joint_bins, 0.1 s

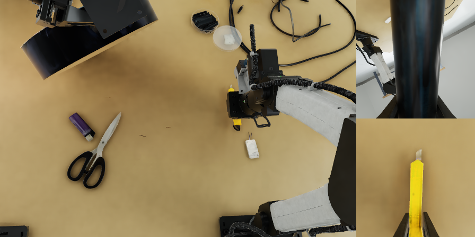R joints 4 92 47 -28 1 1, 313 -290 29, 28 1 -96, 5 -100 0, 18. L joints -24 101 116 -66 55 -105, 306 22 383, 1 -90 -44, 86 -22 46, 40. Camera -8 -16 712, 39 -15 -91, -5 -99 14

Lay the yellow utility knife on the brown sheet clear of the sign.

128 130 127 131 128 128 0 128 128 128 128 128 128 0
